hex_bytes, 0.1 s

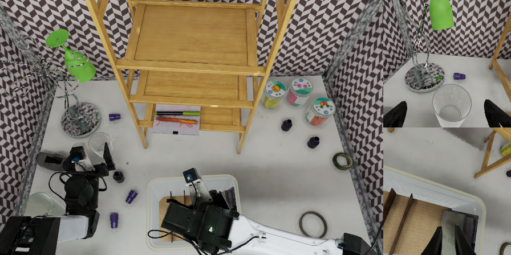R 41 772 193, 7 77 64, 90 -33 30, 18. L -326 816 354, -15 14 98, 99 -2 16, 95. Camera 941, -1 88 47, 100 1 0

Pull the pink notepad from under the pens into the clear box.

8917D0842787839743B37800800800800800800000
